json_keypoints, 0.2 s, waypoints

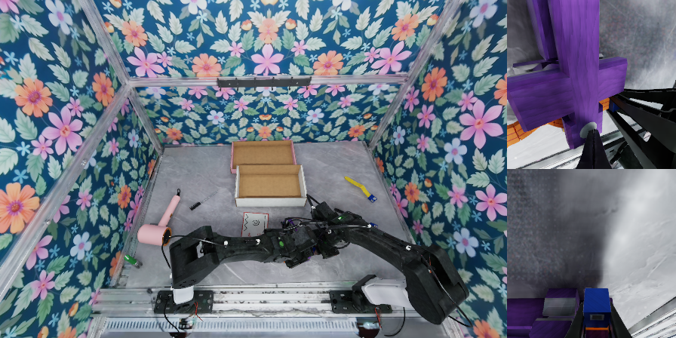R 167 -174 37, -5 21 -98, -96 -29 -1, 21. L 143 -127 62, 16 -52 -84, 24 -80 55, 0. Camera -107 50 910, 61 1 -79, 0 -100 -2
{"right": {"points": [172.7, -199.5, 154.1, 186.2, -168.5, 37.2, 147.3, -180.3, 36.6]}, "left": {"points": [123.8, -63.9, 162.4, 145.2, -134.9, 67.5, 140.4, -118.9, 56.6]}}

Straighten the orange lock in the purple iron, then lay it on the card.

{"right": {"points": [176.9, -216.8, 152.3, 179.1, -188.8, 35.2, 160.0, -195.0, 35.1]}, "left": {"points": [121.7, -56.3, 145.5, 139.5, -117.1, 43.2, 134.3, -100.1, 34.1]}}
